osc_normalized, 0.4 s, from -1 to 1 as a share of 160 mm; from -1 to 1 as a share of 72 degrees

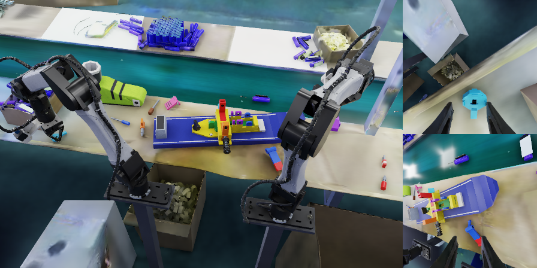R 281 -269 189, 40 43 -81, -1 -88 -48, 33. L 154 576 27, -1 -1 -100, 59 80 -1, 46. Camera -579 -89 970, 66 12 -74, 19 -98 0

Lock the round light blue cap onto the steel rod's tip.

[0.000, 0.000, 0.000, 0.000, 0.000, 0.000, 0.28, -0.002, -0.003, -0.018, 0.000, 0.000, 0.000, 0.01]
